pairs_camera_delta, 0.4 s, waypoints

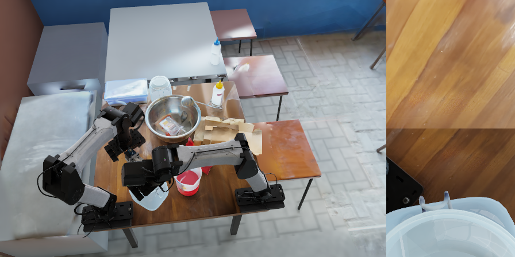R -160 179 935, -35 29 89, 69 -57 45, 94. L -257 92 1078, -7 50 86, 78 -51 36, 94. Camera 1111, 0 -56 -83

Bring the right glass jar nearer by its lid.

R: position x=+10 y=+36 z=+85 rotation rx=+5.6 ry=+9.8 rz=+14.1 grip=-11 | L: position x=+0 y=+0 z=+0 rotation rx=-0.1 ry=+0.0 rz=+0.0 grip=+1
